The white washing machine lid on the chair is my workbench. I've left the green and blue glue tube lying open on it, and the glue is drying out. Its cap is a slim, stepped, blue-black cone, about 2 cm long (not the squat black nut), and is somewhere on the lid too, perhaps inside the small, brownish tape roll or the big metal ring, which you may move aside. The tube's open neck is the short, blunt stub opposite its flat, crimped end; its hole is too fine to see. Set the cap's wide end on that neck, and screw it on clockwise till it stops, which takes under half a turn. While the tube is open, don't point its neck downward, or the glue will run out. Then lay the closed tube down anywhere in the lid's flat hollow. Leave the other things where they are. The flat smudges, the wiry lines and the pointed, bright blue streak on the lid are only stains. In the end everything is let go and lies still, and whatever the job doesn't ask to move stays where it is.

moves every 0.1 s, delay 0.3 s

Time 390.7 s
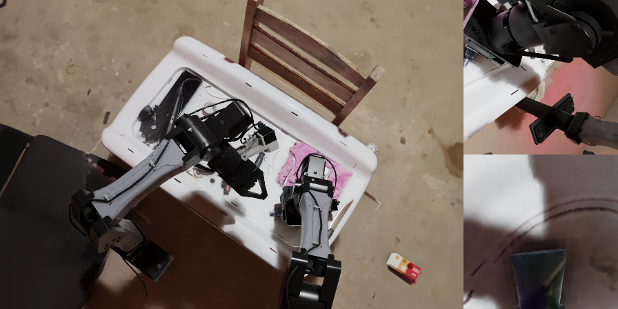C574 R537807297481598500506501400022 L512742298558572463545433441059

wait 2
R500494501
R500489501
R500473502501500500510
R501458504502500499510
R501448507503500499511
R501445505504500499506
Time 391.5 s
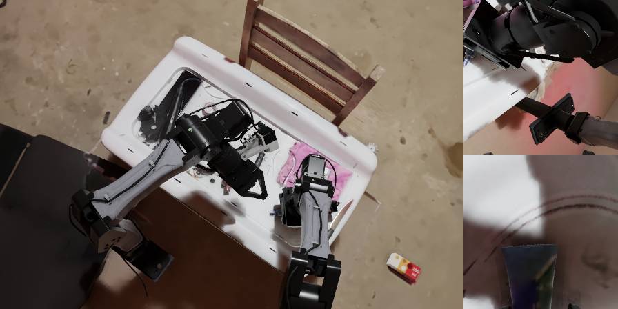C574 R537806295481598497506499400040 L512742298558572463545433441059

R500452501503500499505
R499462499
R499473499
R499480501
R500483503504500499500
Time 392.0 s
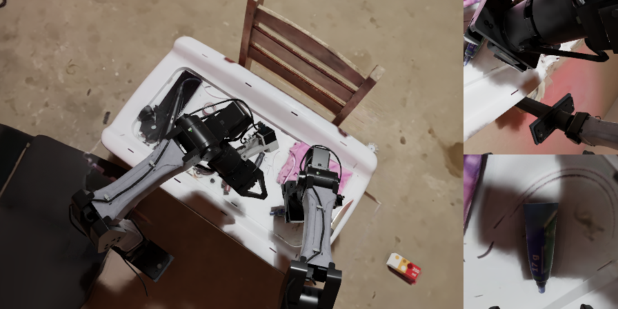C574 R537794297481598497506499400054 L512742298558572463545433441059

R500483505505500499500
R500483506505500499500
R501483506506500499500
R500485506505500499500
R500489504504500499500
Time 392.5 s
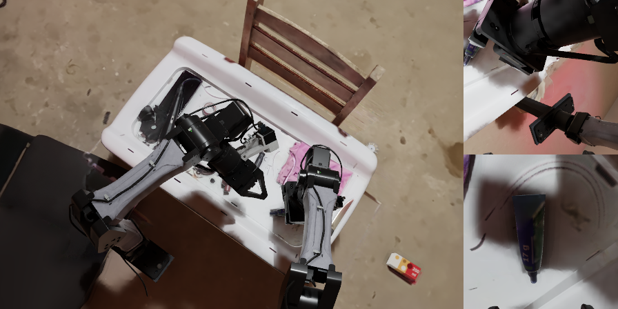C574 R537792295480598495506496400055 L512742298558572463545433441059

R500495503
hold
R500502500
R500502500
hold
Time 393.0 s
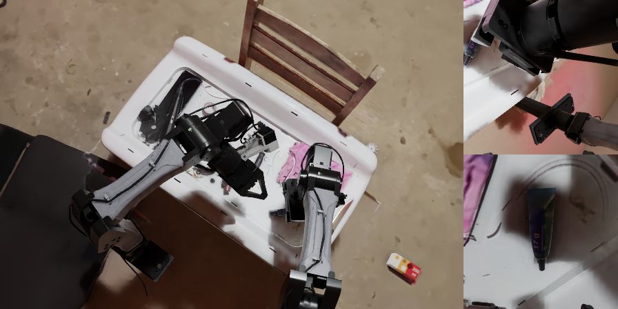C574 R537787297481598500506501400055 L512742298558572463545433441059

hold
R500502500
hold
hold
hold
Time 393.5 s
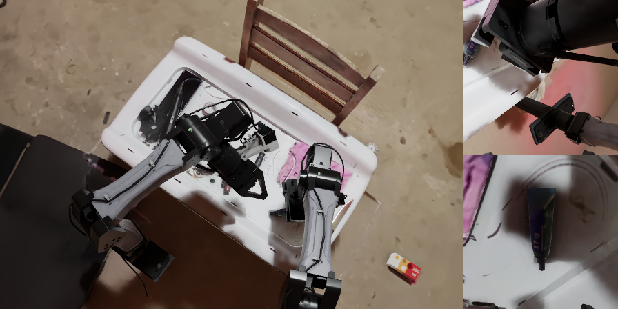C574 R537787297481598500506501400055 L512742298558572463545433441059

hold
hold
hold
hold
hold
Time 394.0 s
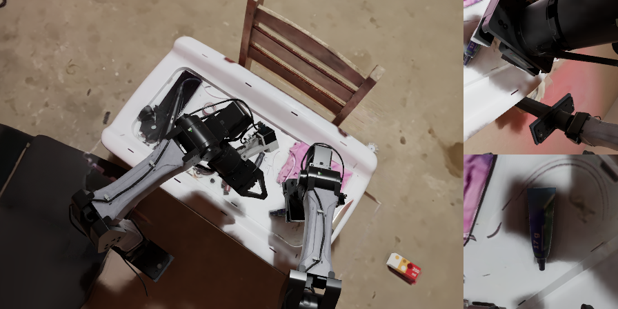C574 R537787297481598500506501400055 L512742298558572463545433441059

hold
hold
hold
hold
hold
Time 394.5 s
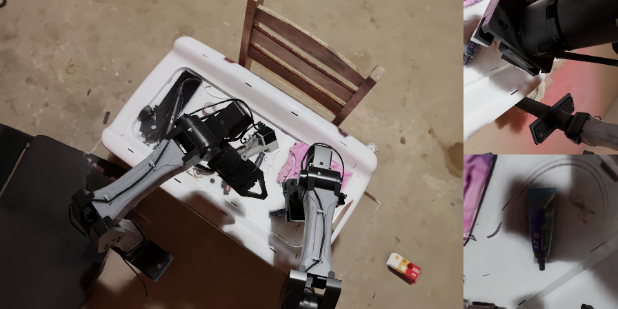C574 R537787297481598500506501400055 L512742298558572463545433441059

done
